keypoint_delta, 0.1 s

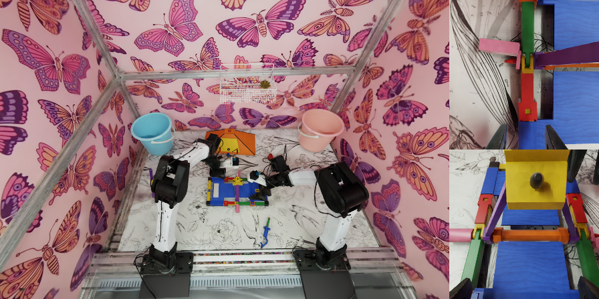R 111 828 421, -82 57 -1, -1 1 100, 89. L -19 819 498, 42 91 -4, -1 -4 -100, 32. Camera 872, -1 78 63, 100 2 0

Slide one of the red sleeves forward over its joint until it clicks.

R492508503497501505502500505 L500500500500500504500500495
